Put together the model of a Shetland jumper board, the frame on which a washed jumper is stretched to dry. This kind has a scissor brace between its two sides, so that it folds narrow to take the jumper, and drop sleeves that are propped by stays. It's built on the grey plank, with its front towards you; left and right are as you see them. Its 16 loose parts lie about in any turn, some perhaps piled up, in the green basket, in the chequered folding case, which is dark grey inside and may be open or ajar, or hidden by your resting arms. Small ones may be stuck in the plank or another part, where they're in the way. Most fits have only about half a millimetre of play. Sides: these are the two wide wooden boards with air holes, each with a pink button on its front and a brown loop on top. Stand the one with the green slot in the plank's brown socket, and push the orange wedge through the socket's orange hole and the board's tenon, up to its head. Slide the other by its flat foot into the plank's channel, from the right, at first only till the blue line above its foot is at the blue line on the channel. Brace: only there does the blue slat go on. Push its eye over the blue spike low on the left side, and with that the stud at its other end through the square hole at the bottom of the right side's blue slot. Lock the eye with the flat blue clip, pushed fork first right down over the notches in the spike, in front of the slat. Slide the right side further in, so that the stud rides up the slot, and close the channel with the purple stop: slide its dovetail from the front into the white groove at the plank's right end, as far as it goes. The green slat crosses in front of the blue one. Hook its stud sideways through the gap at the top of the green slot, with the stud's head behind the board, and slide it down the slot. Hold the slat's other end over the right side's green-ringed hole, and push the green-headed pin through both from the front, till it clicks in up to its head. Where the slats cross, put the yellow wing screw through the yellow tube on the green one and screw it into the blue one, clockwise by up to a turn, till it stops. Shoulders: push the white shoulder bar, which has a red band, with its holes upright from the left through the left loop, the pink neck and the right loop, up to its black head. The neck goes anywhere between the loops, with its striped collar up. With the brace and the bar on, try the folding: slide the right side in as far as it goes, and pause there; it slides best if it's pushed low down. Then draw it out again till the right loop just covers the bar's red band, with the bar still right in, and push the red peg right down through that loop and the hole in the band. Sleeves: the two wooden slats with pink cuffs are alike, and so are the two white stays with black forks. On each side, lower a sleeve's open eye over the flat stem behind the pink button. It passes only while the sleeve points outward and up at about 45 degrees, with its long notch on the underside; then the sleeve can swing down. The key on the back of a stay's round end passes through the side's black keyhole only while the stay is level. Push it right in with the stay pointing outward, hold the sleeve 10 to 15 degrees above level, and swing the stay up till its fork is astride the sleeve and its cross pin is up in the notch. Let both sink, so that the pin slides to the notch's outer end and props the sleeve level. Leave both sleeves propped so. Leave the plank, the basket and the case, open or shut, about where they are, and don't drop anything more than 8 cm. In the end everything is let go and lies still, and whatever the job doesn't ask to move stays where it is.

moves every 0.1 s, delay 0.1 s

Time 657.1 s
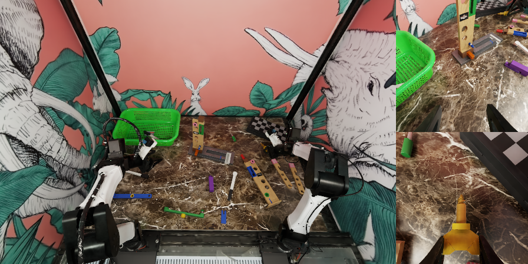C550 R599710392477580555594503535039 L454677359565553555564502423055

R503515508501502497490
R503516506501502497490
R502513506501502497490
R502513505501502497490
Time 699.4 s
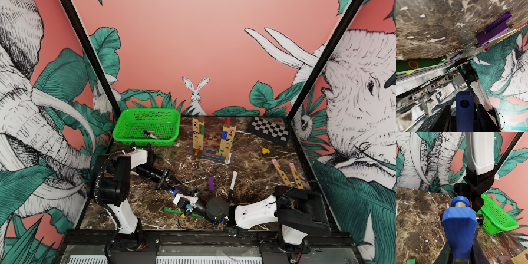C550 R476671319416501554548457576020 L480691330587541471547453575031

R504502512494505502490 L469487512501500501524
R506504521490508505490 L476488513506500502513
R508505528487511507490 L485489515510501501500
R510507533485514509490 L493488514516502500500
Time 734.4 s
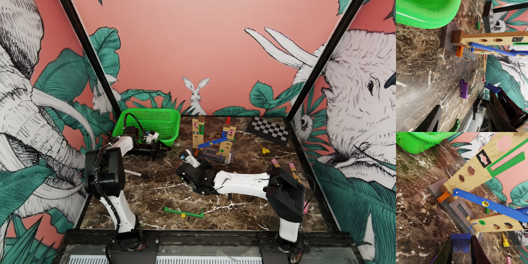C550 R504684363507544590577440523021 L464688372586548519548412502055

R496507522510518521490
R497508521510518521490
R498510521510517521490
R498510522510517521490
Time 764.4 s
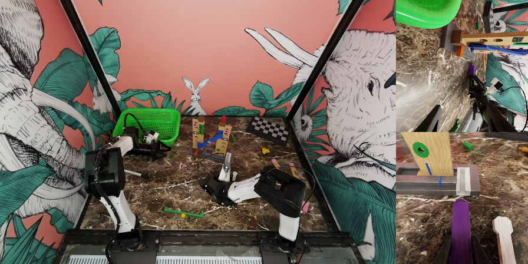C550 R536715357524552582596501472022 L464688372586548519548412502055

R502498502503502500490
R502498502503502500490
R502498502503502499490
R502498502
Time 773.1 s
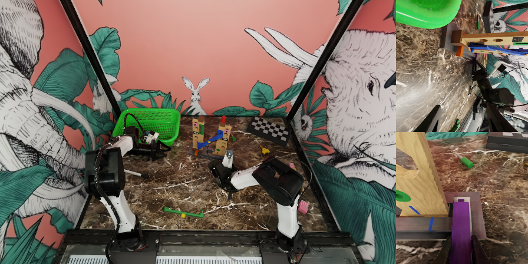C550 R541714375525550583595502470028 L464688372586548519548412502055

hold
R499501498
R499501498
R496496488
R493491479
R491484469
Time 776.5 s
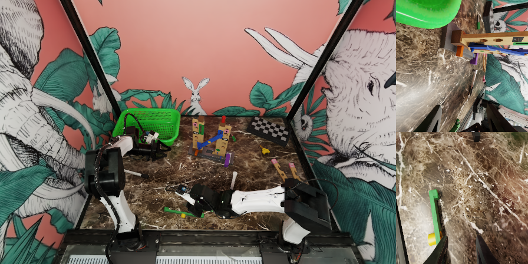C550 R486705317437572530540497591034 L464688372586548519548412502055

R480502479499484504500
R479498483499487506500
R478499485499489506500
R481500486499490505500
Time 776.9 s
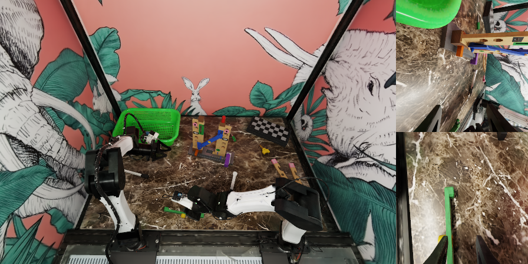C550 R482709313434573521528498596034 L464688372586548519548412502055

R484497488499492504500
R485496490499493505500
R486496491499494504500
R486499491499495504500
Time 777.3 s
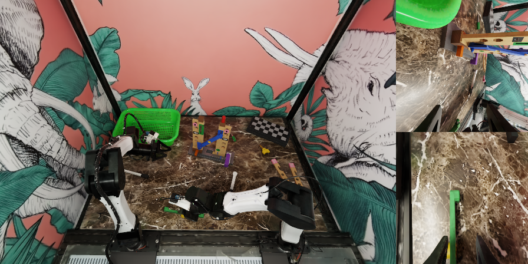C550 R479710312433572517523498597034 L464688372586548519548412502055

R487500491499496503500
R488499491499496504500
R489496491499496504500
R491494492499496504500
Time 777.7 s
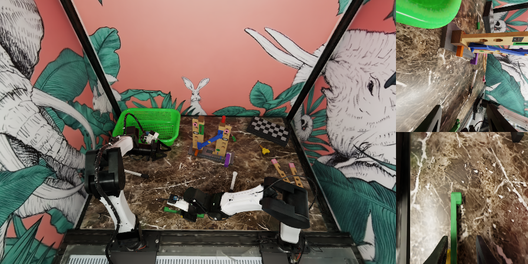C550 R478713312432572517522498597034 L464688372586548519548412502055

R492493492499496503500
R492493492499496503500
R493494491498497503500
R494495491498497503500
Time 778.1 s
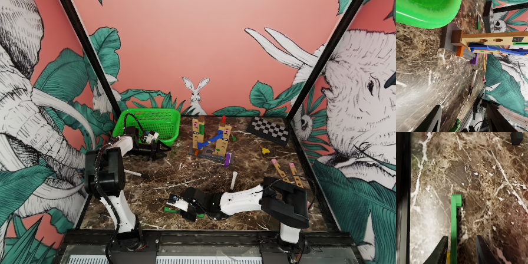C550 R477712312432571517522498598034 L464688372586548519548412502055

R495496492498497502500
R496497495
R498497498
hold
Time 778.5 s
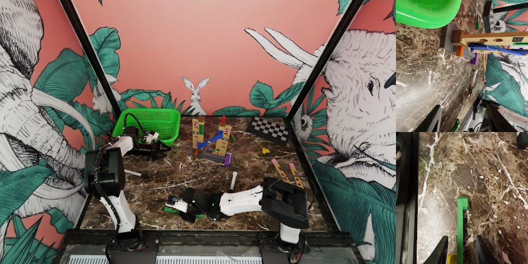C550 R476711310430570514519500598034 L464688372586548519548412502055

hold
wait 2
R494506501
R490510502501501501500
R487513503
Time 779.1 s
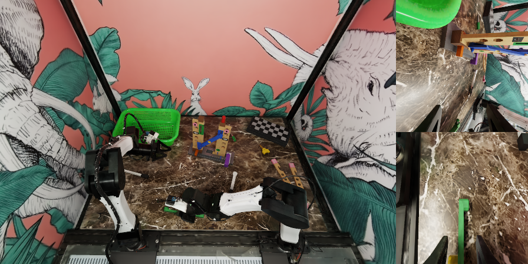C550 R475711310430570513518500598034 L464688372586548519548412502055

R489514503
R490510504
R490506504
R491505504
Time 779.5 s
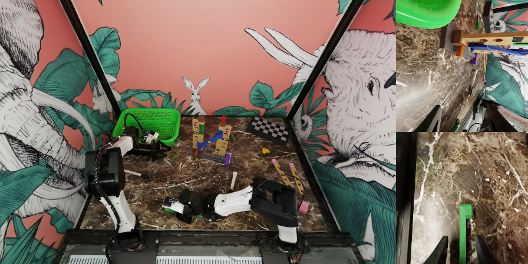C550 R471715310430570513518500598034 L464688372586548519548412502055

R494506504
R495507504
R495508504
R496507504
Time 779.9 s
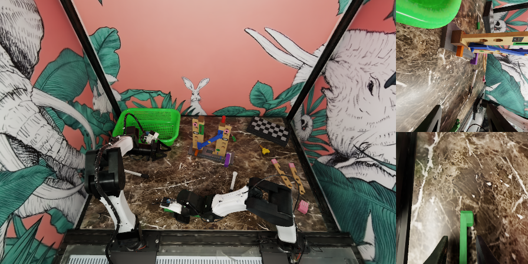C550 R469717310429569513517500598034 L464688372586548519548412502055

R498505504
R500504503
R501503503
R501503503
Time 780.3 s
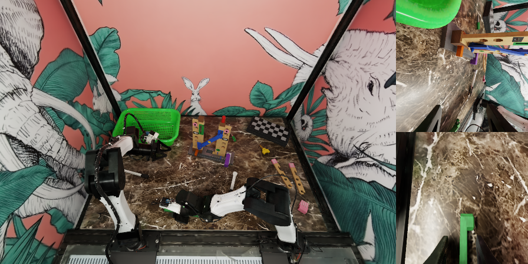C550 R468717311429569513517500598034 L464688372586548519548412502055

R501503503
R501503503
R501503502
hold
hold
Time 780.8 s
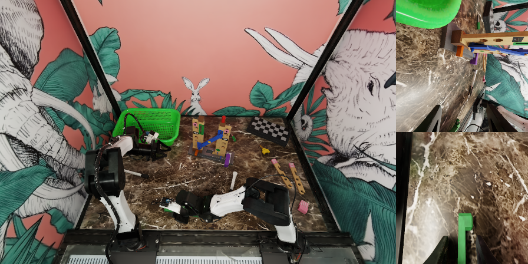C550 R468718311429569514519500598034 L464688372586548519548412502055

hold
R500500500500500500466
R500500500500500500466
R500500500500500500486
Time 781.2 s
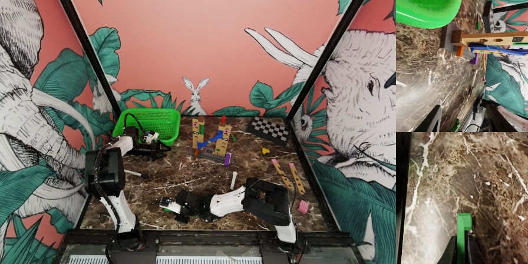C550 R468718311429569514519500598011 L464688372586548519548412502055

R500500500500500500494
R500500500500500500494
R500500500500500500494
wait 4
R500492500 L506499498503503502480
R500484499 L511497496505506504480
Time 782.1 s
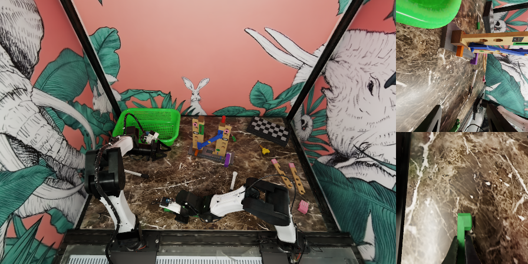C550 R468718311429569514519500598008 L464688372586548519548412502051

R504478493498501500493 L518494494509509507489
R507471487497503501493 L522491492513512509500
R514463478495505502493 L524486490516514511500
R520460473494506502493 L523482490519514512500
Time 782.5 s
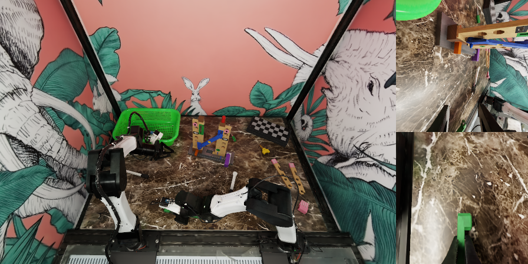C550 R468715309430570514520501598007 L469688370585550514552415493036

R522472478494506500493 L517484492516511510500
R528478480493508499493 L514486493515510509500
R534483481492510498493 L512488493514510509500
R541482477491511498493 L514487493514510510500
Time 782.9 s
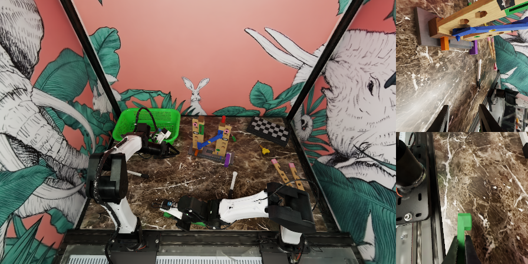C550 R474705300429569513526508596008 L475685366582556511557422474036

R531482483493508499493 L511487495512508508500
R532483487493510500493 L511484495514508507500
R538488490492511499493 L511483495515509507500
R548491486490513498493 L513482494516510508500
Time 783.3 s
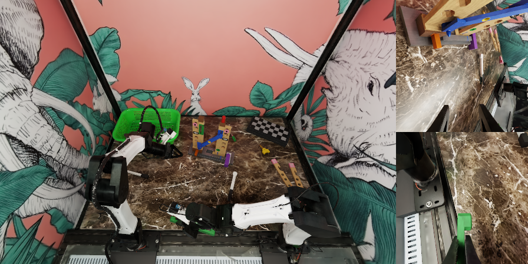C550 R482699294429569514533515593008 L479683363579560509558428462036

R538491490492510499493 L511484495513508507500
R539493496492511499493 L512483495515509507500
R544499501492513499493 L512482494517510508500
R547503501492513497493 L512481494517510508500
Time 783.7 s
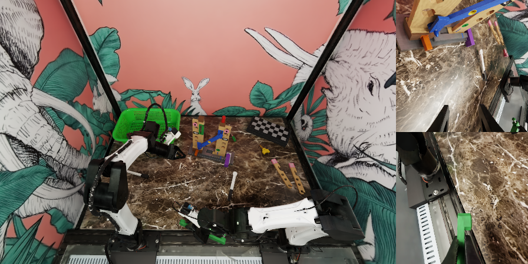C550 R491695291429569515540523589008 L483681360577563507558435452036

R546505507493513498493 L514479491518511508500
R544508515493514498493 L514479491519512509500
R541513517494513497493 L512482493518510508500
R539515525495513496493 L511482493518510508500
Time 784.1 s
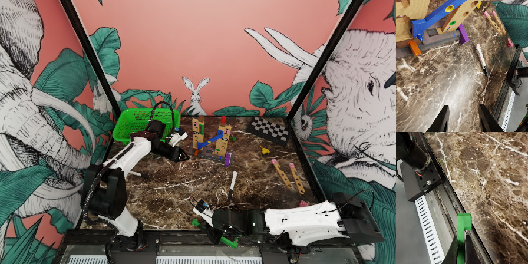C550 R503696291431570517550529582008 L487678356574567507555446437036

R535516529496512496493 L510482494518510507500
R535518532496511496493 L510482493518510507500
R533518533495509496493 L511482493518510507500
R530516533495506496493 L510481493519510507500
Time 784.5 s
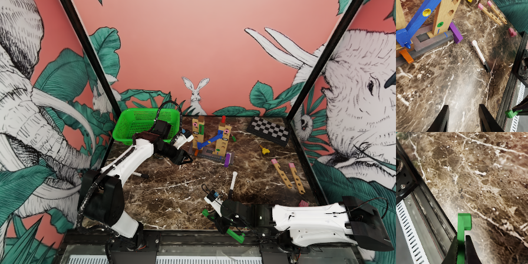C550 R513700302436573525563531571008 L491676353570571508551458425036

R527514533495505496493 L510481494519509506500
R521512521497501496493 L507483497516507505500
R518511521495500495493 L506483497516507505500
R516511525493500495493 L507484496516507505500
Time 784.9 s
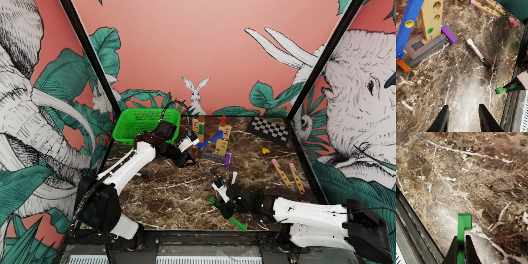C550 R519702314440575529571532563008 L494673349567573510545470416036

R516508534491502495493 L509482494518509505500
R509501527494500498493 L507482496515507503500
R501494525491499499493 L506482496516508503500
R497493526488500499493 L507483495517508504500
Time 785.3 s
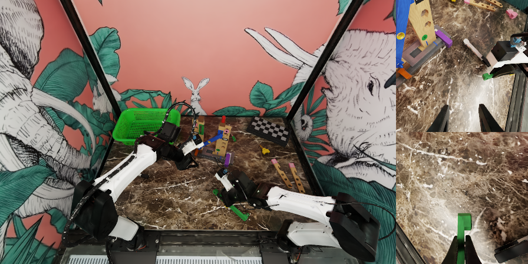C550 R524705326446580527577533555008 L497671346565575512538482409036

R496492531485501498493 L509482492518510504500
R492492530481503497493 L511479488521512504500
R487492524477504496493 L510478487523513505500
R491495510481502497493 L507482492519510504500
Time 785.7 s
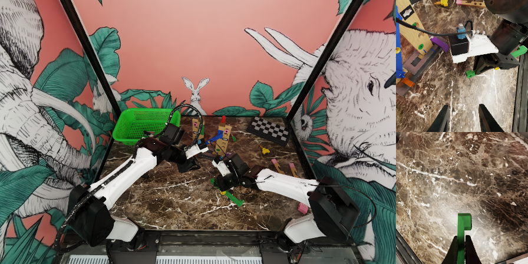C550 R519701341449584518580539546008 L500667341564575515526498403036

R491496504478504496493 L507483491519511504500
R491497501474506494493 L506484490520512504500
R483496504471508492493 L508483486522515504500
R482496501470509491493 L509481482522517504500
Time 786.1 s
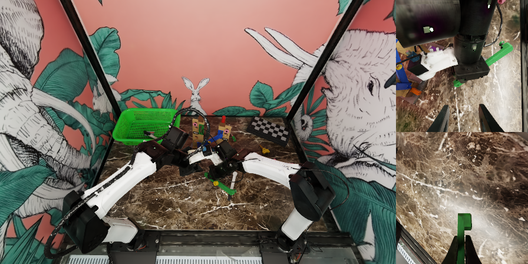C550 R512700346452587508583543537008 L502665338563575518514512402036

R489497490470510489493 L507484485521515504500
R493496484470510488493 L505487488519513504500
R499496480472510488493 L504490491517511503500
R502495477474510489493 L503491493515509502500
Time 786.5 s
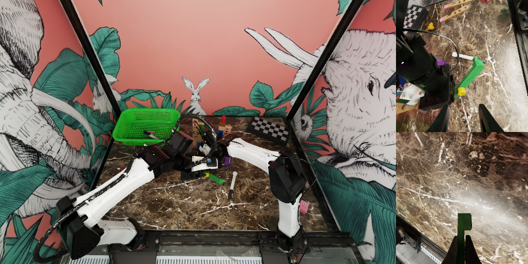C550 R504698352458590493589543518008 L505661332564574520497528404036

R509495478476510490493 L503493495512508501500
R512493481479510491493 L503493496511506501500
R514493483482508493493 L504494497510505500500
R515493485484507494493 L504494497509505500500
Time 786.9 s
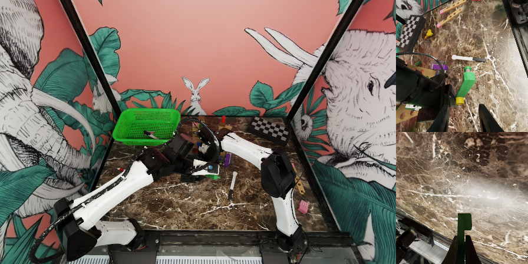C550 R503696350463591483592538504008 L506660330565574520488536408036

R514496486487505495493 L504494498509504499500
R512498488490503496493 L505494500509504499500
R511499490492502497493 L507496500508503499500
R510499492493501498493 L508496502508503498500
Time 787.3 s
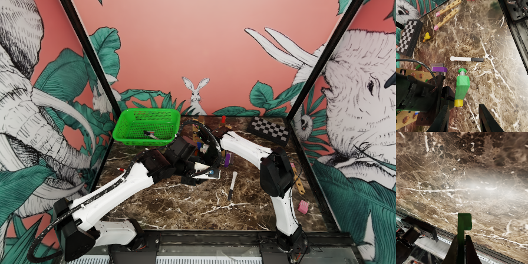C550 R504695348465591479593536498008 L507661328564574520482540410036

R509499492493501499493 L509498503507502498500
R509499493493501499493 L507497504506501498500
R507499494494501499493 L506496505506500497500
R505499495496500499493 L505495505505499497500
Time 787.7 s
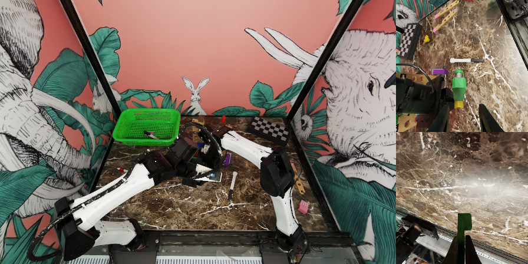C550 R506695347465590475594535495008 L508661327565574520479542412036

R502499496 L504495505505499498500
R500499498 L504494505505499498500
L504493505504500497500
L503494504504500498500
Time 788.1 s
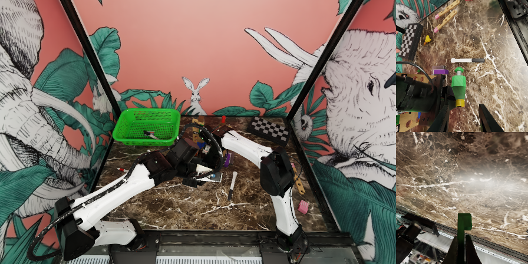C550 R506695346466590473594534494008 L508661328565573521479544412036

L502496503503500498500
L501497501
L500498500
hold
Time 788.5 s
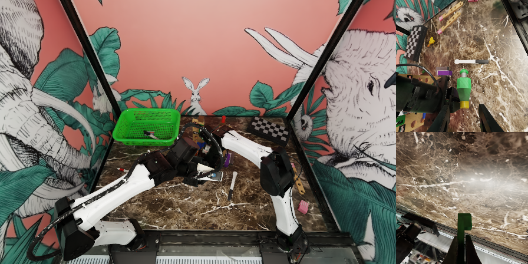C550 R506694346466590473594534494008 L509660329566571523480546414036

hold
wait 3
L505507501498500501500
L510511503
L513514505497500501500
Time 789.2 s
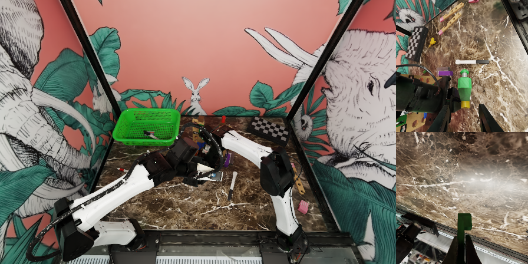C550 R506694346466590473594534495008 L510660329567571524480547414036

L514517506497500501500
L512517506497499501500
L510514504
L510512504
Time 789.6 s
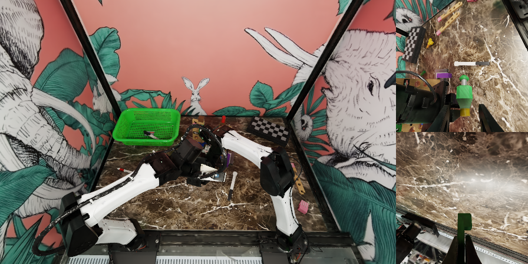C550 R506694346465590473594534495008 L513664330566572522479546414036

L509510504
L509511504
L508512504
L507511504498498501500
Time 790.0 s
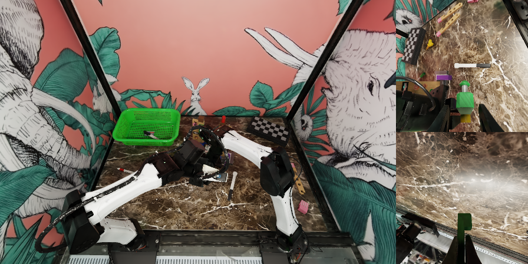C550 R506694346465590473594534495008 L515665330567571522479546414036

L505510504498498501500
L504508503498498501500
L503507502497498501500
L502507502497499501500
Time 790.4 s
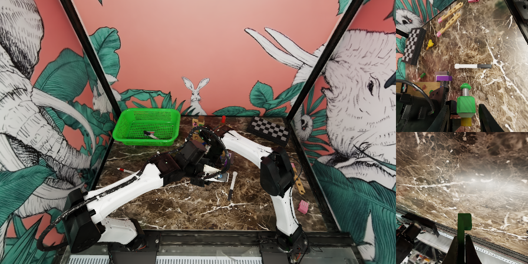C550 R506694346465590473594534495008 L516666331567571523479547414036

L502508501497499501500
L502506501
L501503501
hold
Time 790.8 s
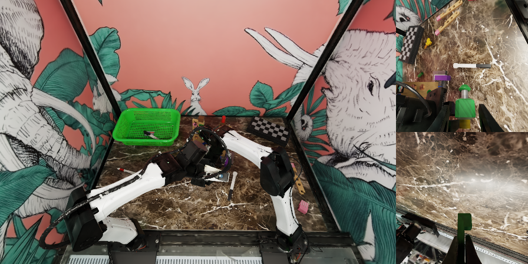C550 R506694346465590473594534495008 L516667331566572522480545413036

hold
hold
hold
L500500499500500500464
L501500499500500500464
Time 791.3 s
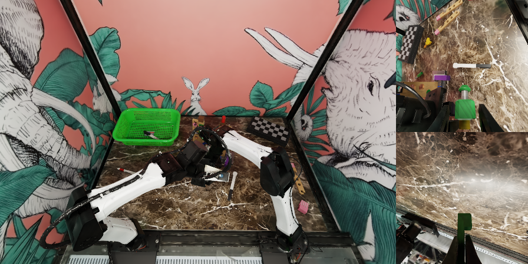C550 R506694346465590473594534495008 L516668331566572522480545413028

L500500499500500500481
L500500500500500500481
L500500500500500500481
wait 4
R500500500500500500514
R500500500500500500513
R500500500500500500511
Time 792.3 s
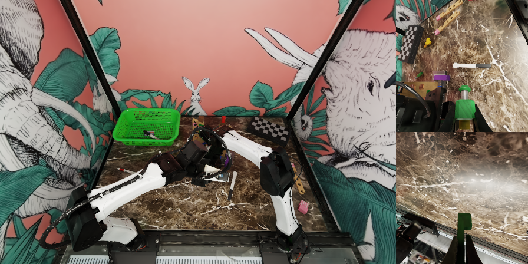C550 R506694346466590473594534495014 L516668331566572522480545413019

hold
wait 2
R504491503
R507482506
R511472508501498501500
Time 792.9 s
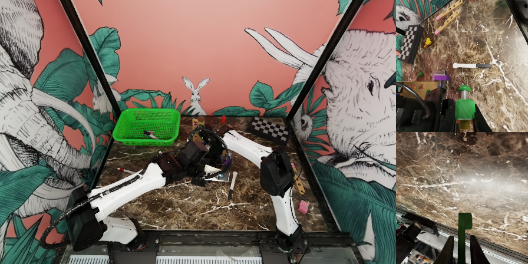C550 R506692347465590474593535495020 L516668331566572522480545413019

R516469508501497501500
R517473504503493503500
R516477499505489504500
R514479496509485506536
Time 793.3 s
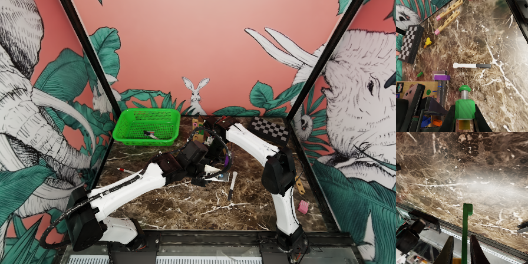C550 R509685352463590477593538499020 L516668331566572522480545413019

R512473496513483510536
R512468497517481512520
R512468497518481513500
R510472499519480513500
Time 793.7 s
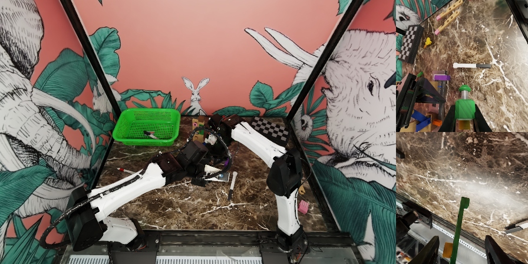C550 R513680351461590481589543517056 L516668331566572522480545413019

R509476498519479513500
R508477498520479512500
R507476499521479513500
R507475499522479513500
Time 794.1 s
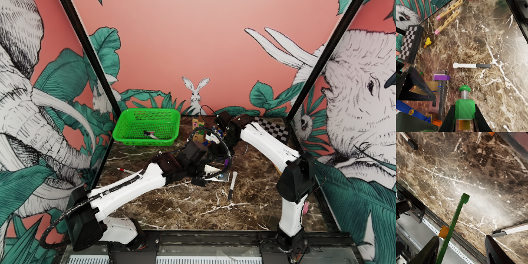C550 R516674352456589488580545540056 L516668331566572522480545413019

R508475499522479513500
R508475498523480512500
R508475498523480512500
R509474498524480511500
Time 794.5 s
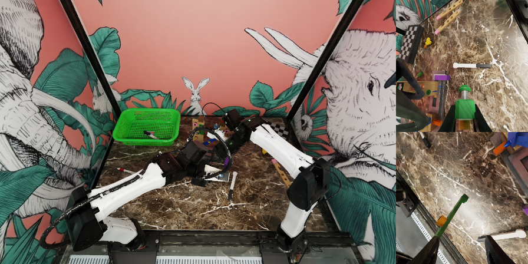C550 R520669352450586497567541562056 L516668331566572522480545413019

R509473500524480511500
R511473501525481510500
R512472501525481510500
R515470504526483509500 L500500505499496499490
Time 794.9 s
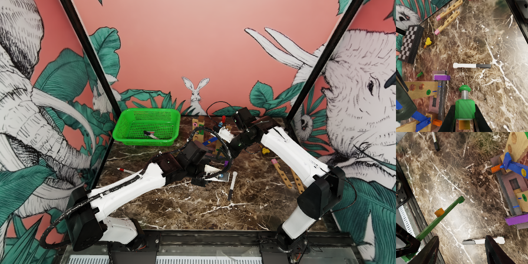C550 R525662353443582508551528581056 L516668331566572522480545413019

R516467507527483509500 L500499511497493497490
R516467516527486509500 L501498516495488495490
R515468523527488509500 L503497519494485494490
R509475520521491508500 L502497518495487494490
